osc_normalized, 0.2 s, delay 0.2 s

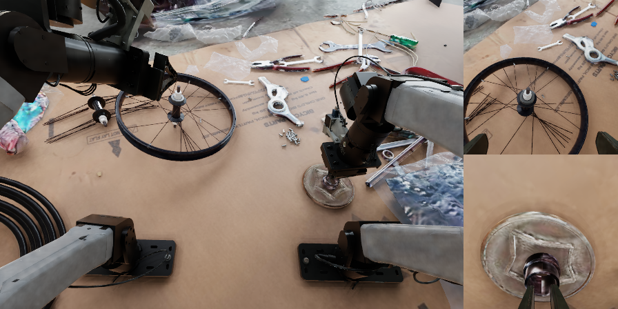R 181 -225 53, 0 0 -100, 12 -99 0, 15. L 275 160 264, 69 -32 -65, -42 -91 -1, 91. Camera -83 5 549, 53 2 -85, 2 -100 -1

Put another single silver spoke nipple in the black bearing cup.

[0.101, 0.014, 0.080, 0.003, -0.079, -0.026, 0.68, 0.000, 0.000, 0.000, 0.000, 0.000, 0.000, -1.00]
